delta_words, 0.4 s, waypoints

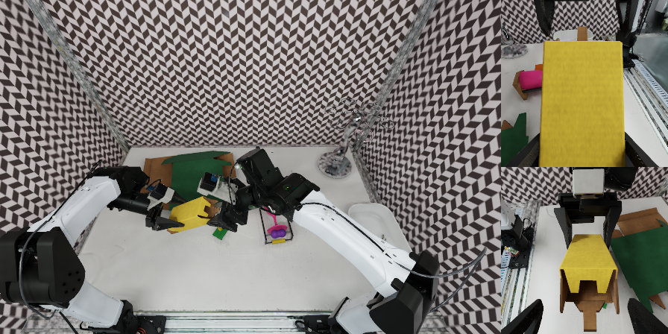R -98 521 288, -80 59 8, 10 -1 99, 83. L -200 582 304, 93 35 -11, -11 0 -99, 64. Camera 797, -1 77 64, 100 1 0

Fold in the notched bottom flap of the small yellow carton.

R left 5 down 13 away 5 tipnear 1 cw 1 tipright 1 open 1 L right 0 tipaway 0 close 6
